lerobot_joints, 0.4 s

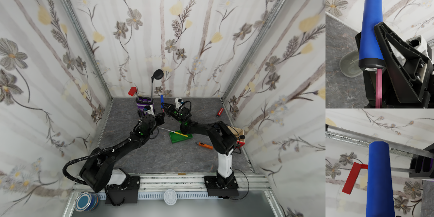R joints 34 116 67 56 -14 78, 451 58 244, 66 75 11, 25 -7 -97, 24. L joints -34 79 45 21 -2 -53, 369 63 238, 82 -51 -25, -17 -64 75, 14. Camera -112 73 897, 63 -2 -78, -1 -100 1
{"right_j1.pos": 34.5, "right_j2.pos": 115.8, "right_j3.pos": 67.3, "right_j4.pos": 56.4, "right_j5.pos": -14.2, "right_j6.pos": 78.5, "right_grip.pos": 25, "left_j1.pos": -34.5, "left_j2.pos": 79.4, "left_j3.pos": 44.9, "left_j4.pos": 20.7, "left_j5.pos": -2.5, "left_j6.pos": -52.9, "left_grip.pos": 14}

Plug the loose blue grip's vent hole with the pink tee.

{"right_j1.pos": 34.4, "right_j2.pos": 115.8, "right_j3.pos": 67.3, "right_j4.pos": 56.4, "right_j5.pos": -14.1, "right_j6.pos": 78.5, "right_grip.pos": 0, "left_j1.pos": -33.9, "left_j2.pos": 80.6, "left_j3.pos": 45.3, "left_j4.pos": 20.7, "left_j5.pos": -2.0, "left_j6.pos": -52.7, "left_grip.pos": 0}
